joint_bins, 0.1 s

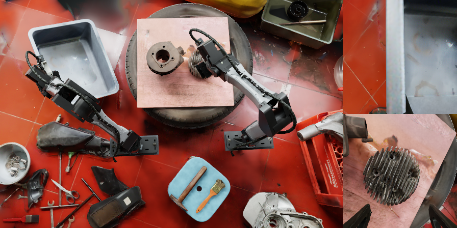R joints 33 88 66 -44 14 0, 318 -88 345, 45 2 -89, 46 -86 22, 82. L joints 52 122 72 -1 8 32, 333 639 221, 49 40 -78, 37 -90 -23, 5. Camera -159 97 1549, 22 -1 -98, -5 -100 0

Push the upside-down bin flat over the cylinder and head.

133 113 106 154 139 127 224 126 120 124 132 139 139 0
